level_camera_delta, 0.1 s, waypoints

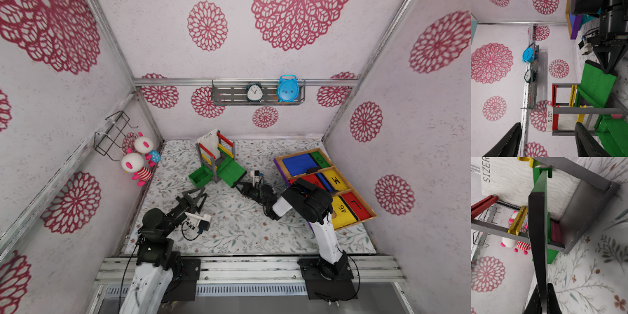R 1 727 421, -84 9 54, 26 93 25, 6. L -127 561 286, 66 -1 75, 0 100 1, 60. Camera 800, 0 77 64, 100 0 0

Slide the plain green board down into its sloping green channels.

R491500509500501500494 L500500500500499500499
